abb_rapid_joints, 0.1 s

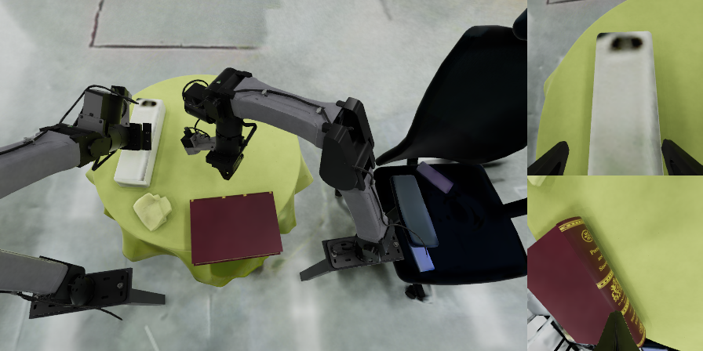R joints 50 127 115 -85 -17 -12, 217 -6 96, -30 10 -95, 82 -47 -32, 0. L joints -22 89 51 -12 -10 -9, 380 234 82, 64 -6 -77, -15 -99 -5, 88. Camera -87 1 719, 42 -15 -90, -15 -98 9
T_ROB_R: MoveAbsJ [50.2,126.9,115.2,-84.6,-17.0,-11.7], vmax, fine, tool0;
T_ROB_R: g_MoveTo 0.0;
T_ROB_L: MoveAbsJ [-22.3,88.9,50.7,-12.3,-10.4,-9.3], vmax, fine, tool0;
T_ROB_L: g_MoveTo 87.8;

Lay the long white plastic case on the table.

T_ROB_R: MoveAbsJ [50.2,127.6,115.0,-84.2,-17.1,-11.8], vmax, fine, tool0;
T_ROB_L: MoveAbsJ [-22.4,88.5,50.2,-8.7,-7.8,-9.2], vmax, fine, tool0;
T_ROB_L: g_MoveTo 88.2;
